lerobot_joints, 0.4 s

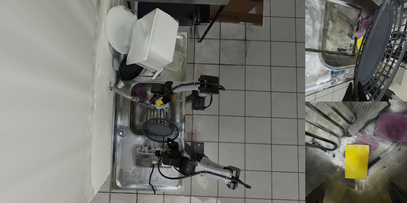R joints 1 91 50 -40 -10 -36, 289 -197 157, 16 19 -97, 61 -79 -5, 90. L joints -11 63 53 -51 32 -35, 235 92 306, 30 -59 -75, 16 -74 65, 5. Camera 345 -62 1480, 0 -8 -100, -100 -4 0
{"right_j1.pos": 0.6, "right_j2.pos": 91.5, "right_j3.pos": 50.3, "right_j4.pos": -39.8, "right_j5.pos": -10.1, "right_j6.pos": -35.5, "right_grip.pos": 98, "left_j1.pos": -11.2, "left_j2.pos": 63.4, "left_j3.pos": 53.2, "left_j4.pos": -51.2, "left_j5.pos": 31.9, "left_j6.pos": -35.2, "left_grip.pos": 6}

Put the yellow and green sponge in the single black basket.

{"right_j1.pos": 2.5, "right_j2.pos": 96.7, "right_j3.pos": 46.3, "right_j4.pos": -33.2, "right_j5.pos": -5.1, "right_j6.pos": -32.5, "right_grip.pos": 99, "left_j1.pos": -12.1, "left_j2.pos": 64.8, "left_j3.pos": 50.7, "left_j4.pos": -50.8, "left_j5.pos": 32.4, "left_j6.pos": -38.7, "left_grip.pos": 0}
